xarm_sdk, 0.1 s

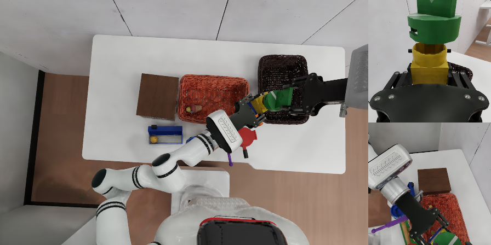R 386 -127 469, 6 48 -88, 99 -14 -1, 44. L 384 -95 356, 58 -76 -29, -81 -58 -10, 44. Camera 275 115 955, 8 1 -100, 5 -100 -1
right.set_servo_cartesian([385.7, -126.9, 469.3, -179.5, -28.8, 81.7])
right.set_gripper_position(631)
left.set_servo_cartesian([384.2, -95.0, 356.1, -161.1, -72.1, -72.6])
left.set_gripper_position(633)

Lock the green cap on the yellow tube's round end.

right.set_servo_cartesian([388.1, -122.8, 465.7, -179.1, -29.3, 80.7])
right.set_gripper_position(0)
left.set_gripper_position(0)
